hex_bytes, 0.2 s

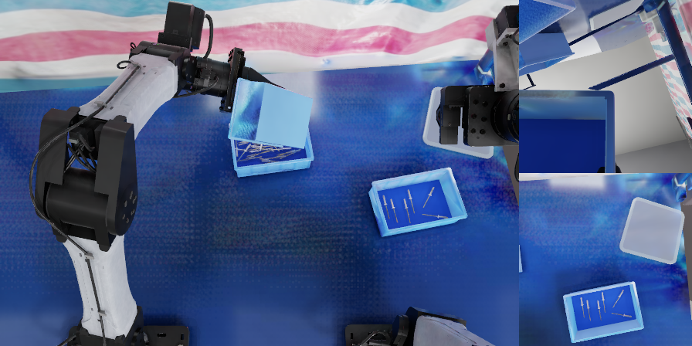R 272 539 277, 1 88 47, 100 -1 1, 95. L 22 698 404, 96 27 -7, 18 -40 90, 3. Camera 851, -1 94 35, 100 1 0

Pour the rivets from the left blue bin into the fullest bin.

80080080080080080000079A7F175B81587CAAFFFF
